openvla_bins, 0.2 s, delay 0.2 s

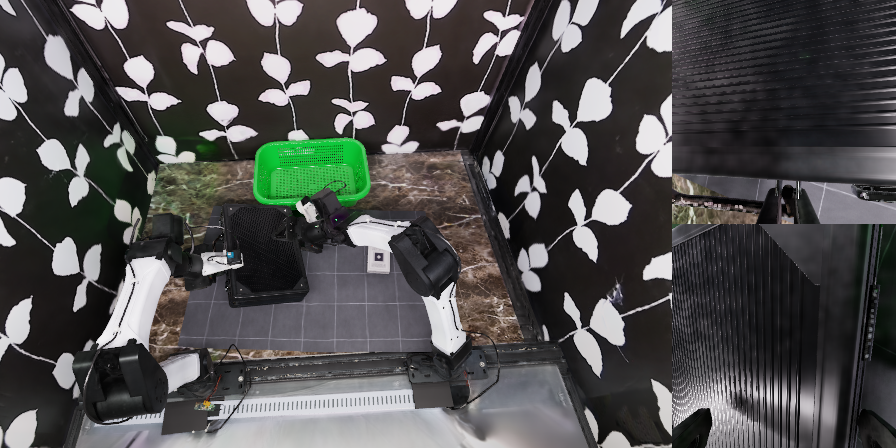R -137 48 1020, -84 26 48, 54 33 78, 93. L -301 122 920, 33 24 91, 19 93 -31, 9. Camera 979, 0 -54 -84

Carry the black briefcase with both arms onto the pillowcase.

129 129 130 127 129 127 255 125 129 129 127 123 128 0
